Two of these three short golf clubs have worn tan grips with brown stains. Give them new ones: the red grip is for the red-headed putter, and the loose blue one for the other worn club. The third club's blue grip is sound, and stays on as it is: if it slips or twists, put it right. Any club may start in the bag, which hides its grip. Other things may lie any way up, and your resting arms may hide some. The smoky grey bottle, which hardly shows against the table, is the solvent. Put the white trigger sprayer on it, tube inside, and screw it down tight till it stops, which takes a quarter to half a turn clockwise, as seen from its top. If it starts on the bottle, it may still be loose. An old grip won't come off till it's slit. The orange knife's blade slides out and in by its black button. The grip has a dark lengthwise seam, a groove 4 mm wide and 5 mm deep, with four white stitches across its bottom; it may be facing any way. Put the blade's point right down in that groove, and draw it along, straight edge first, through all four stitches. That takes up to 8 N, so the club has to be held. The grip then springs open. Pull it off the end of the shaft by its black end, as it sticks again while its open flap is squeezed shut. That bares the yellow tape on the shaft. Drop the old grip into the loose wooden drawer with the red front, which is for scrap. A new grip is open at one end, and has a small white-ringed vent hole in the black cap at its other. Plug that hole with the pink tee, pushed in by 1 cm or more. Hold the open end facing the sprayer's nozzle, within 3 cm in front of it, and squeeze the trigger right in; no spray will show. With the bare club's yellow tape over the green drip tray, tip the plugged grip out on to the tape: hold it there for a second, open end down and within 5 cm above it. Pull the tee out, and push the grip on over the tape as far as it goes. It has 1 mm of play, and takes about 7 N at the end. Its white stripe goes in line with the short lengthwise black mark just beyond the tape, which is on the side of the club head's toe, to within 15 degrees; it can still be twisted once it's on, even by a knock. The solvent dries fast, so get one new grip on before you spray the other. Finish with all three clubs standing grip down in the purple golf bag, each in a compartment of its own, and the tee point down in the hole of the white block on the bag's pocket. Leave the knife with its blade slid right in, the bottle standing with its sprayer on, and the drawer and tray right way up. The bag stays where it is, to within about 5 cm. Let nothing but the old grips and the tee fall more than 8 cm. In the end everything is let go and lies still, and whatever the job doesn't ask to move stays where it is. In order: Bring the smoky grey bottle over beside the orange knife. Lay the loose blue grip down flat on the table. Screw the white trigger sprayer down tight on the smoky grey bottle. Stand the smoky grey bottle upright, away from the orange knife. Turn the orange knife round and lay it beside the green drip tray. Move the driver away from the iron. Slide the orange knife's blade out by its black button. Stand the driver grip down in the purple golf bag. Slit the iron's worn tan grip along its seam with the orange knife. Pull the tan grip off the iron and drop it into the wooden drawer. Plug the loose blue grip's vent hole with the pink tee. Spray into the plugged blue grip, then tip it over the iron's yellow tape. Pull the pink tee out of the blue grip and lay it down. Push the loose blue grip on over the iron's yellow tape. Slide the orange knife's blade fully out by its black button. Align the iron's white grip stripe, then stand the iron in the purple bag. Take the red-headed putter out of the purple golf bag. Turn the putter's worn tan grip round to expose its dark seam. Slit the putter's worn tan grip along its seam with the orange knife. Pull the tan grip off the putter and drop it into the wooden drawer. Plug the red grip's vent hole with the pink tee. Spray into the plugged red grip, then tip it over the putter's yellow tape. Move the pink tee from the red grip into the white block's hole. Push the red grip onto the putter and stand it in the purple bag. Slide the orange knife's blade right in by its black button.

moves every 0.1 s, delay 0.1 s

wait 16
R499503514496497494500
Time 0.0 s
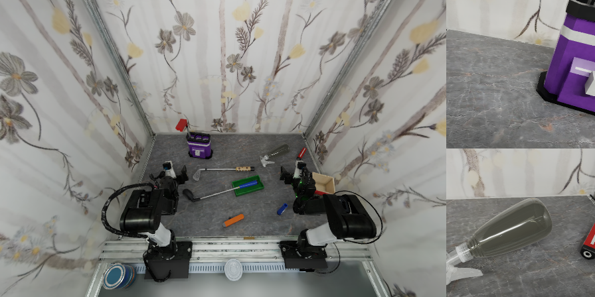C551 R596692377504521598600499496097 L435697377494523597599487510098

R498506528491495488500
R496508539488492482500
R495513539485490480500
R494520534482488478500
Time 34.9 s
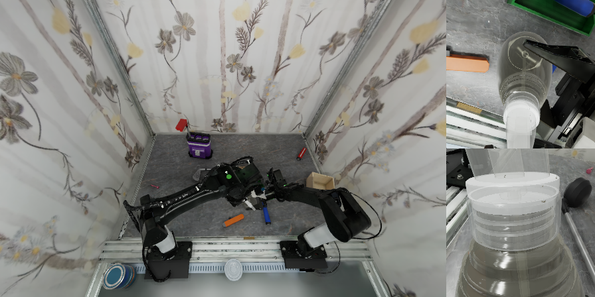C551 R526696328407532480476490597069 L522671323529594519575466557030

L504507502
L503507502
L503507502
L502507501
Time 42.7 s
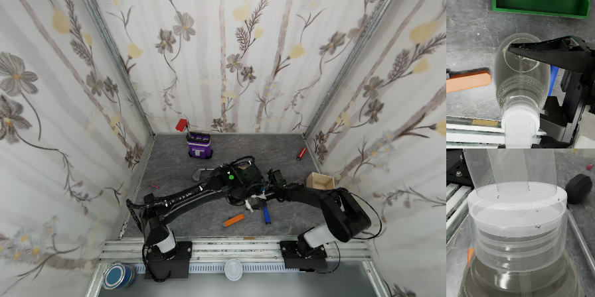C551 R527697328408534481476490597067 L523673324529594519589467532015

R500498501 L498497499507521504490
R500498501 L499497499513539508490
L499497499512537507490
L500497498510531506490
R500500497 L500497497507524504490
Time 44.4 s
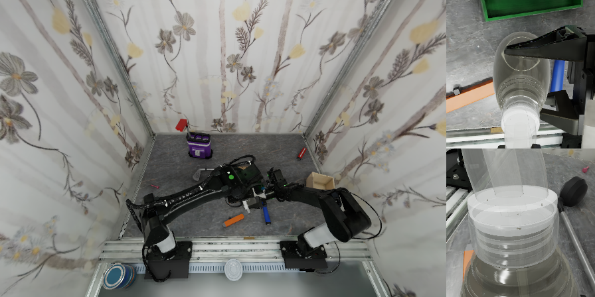C551 R527696329407533482477490597067 L523673324528594519595470511015

R500501498 L500497497504515502490
R500501498 L500497497504515502490
R500501498 L500497497505515502490
R500501498 L500497497505515502490
L500497497505515502490
L500497497505515502490
L500497497505515502490
L500497498504514502490
L500498498504514502490
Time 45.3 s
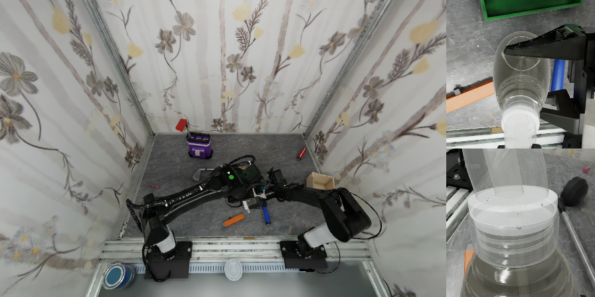C551 R527696329407533481477490597067 L523673324528594519595470509016

L500497498508523504490
L500497498511534506490
L500497499510531506490
L501496500509525504483
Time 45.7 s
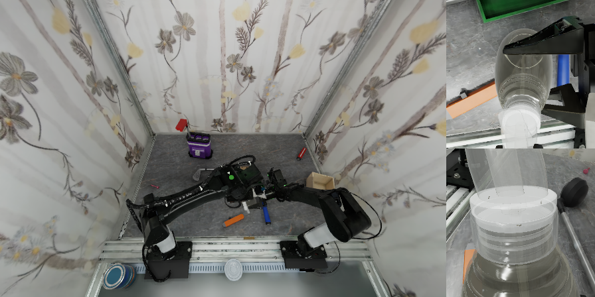C551 R527696329407533481476488596067 L522673324527595518596474494018

L503495501507518501482
L504495501506515500482
L504495501506514500490
L504495501506514500490
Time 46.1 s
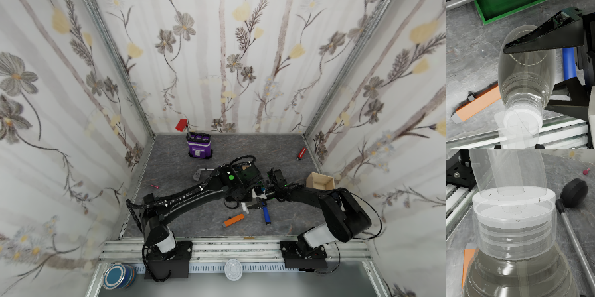C551 R527696329407533482476487596067 L521674324526595518596476490019

L504494501506513500490
L504494502506513499490
L504494502506513499490
L504494501506513499490
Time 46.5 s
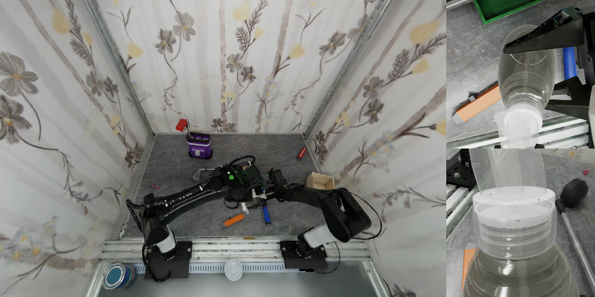C551 R527696329407533482476487596067 L521674324526595517596476489019

L505494502506512499490
L504494502506512499490
L504494502506512499490
L505494502509523501490
L505494502513534504490
L505494502513533503490
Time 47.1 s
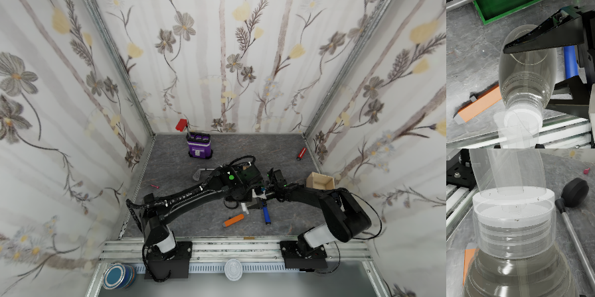C551 R527696328407533481476488596067 L521674323525595517596478483020

L506493502511528502480
L508492502509521499480
R500499503 L510490504507511496480
R500499507504501501460 L512489507505504493490
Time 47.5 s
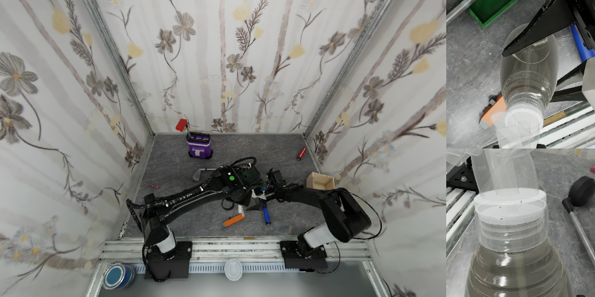C551 R526696327408532479475493597065 L519675322522596516590486459021

R500499507504501500460 L512489507504501493490
R500499507504501500460 L512489507504500492490
R500499507504501500490 L512489507504500492490
R500499508504501500490 L512489507504499492490
